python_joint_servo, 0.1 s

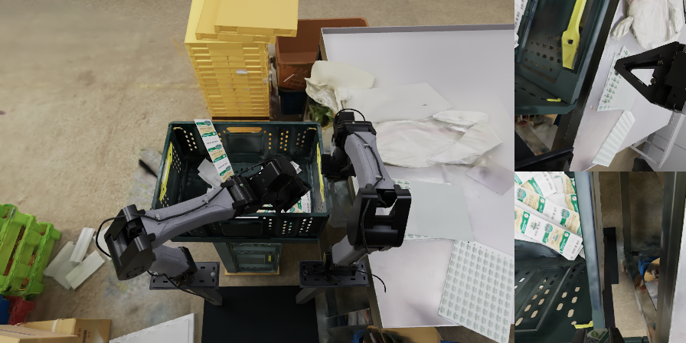R joints -3 89 73 -73 1 4, 268 -238 177, 0 0 -100, -10 -99 0, 16. L joints -61 78 60 -23 4 -90, 191 -125 247, 31 -68 -66, 32 -58 75, 45. Camera -158 1 1008, 48 0 -88, -1 -100 -1
right.servo_j([-0.045, 1.557, 1.270, -1.277, 0.010, 0.063])
right.gripper.move(0.016)
left.servo_j([-1.057, 1.366, 1.053, -0.397, 0.076, -1.570])
left.gripper.move(0.045)

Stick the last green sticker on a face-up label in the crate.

right.servo_j([0.058, 1.618, 1.293, -1.292, 0.006, 0.166])
right.gripper.move(0.014)
left.servo_j([-1.022, 1.292, 1.003, -0.460, 0.035, -1.595])
